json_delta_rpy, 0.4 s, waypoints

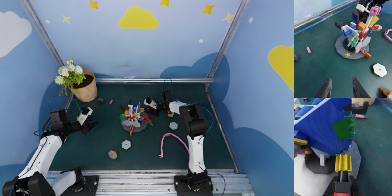R 437 -55 70, 14 86 -50, 99 -15 2, 16. L 287 240 189, 60 -64 -47, -73 -68 0, 35. Camera -122 -54 889, 63 0 -77, 0 -100 0

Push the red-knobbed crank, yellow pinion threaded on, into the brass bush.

{"right": {"position": {"x": 0.0, "y": 1.5, "z": -0.3}, "rotation": {"roll": -1.0, "pitch": -5.6, "yaw": -0.3}, "grip": 0.00}, "left": {"rotation": {"roll": 0.0, "pitch": -0.1, "yaw": 0.0}, "grip": 0.36}}
